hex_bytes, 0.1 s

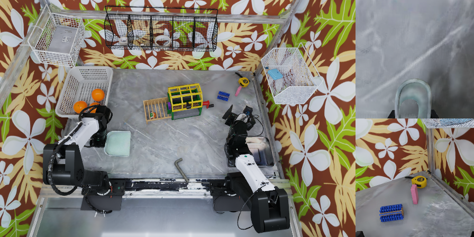R 319 779 483, 36 13 92, 92 13 -38, 92. L -385 918 370, -35 94 -2, -5 0 100, 26. Camera 981, 2 87 49, 100 -2 0

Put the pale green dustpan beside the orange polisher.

80080080080080080000075C80B7B97BE8048CEFFF
